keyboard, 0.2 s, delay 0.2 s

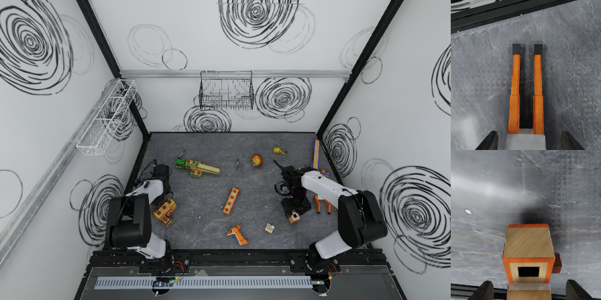R 315 832 310, 7 96 -26, 96 0 27, 61. L -353 851 402, -54 83 17, 29 -1 96, 52. Camera 886, 0 77 64, 100 -1 0

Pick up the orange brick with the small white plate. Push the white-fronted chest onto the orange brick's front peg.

R> z2 L> r1 w1 x1
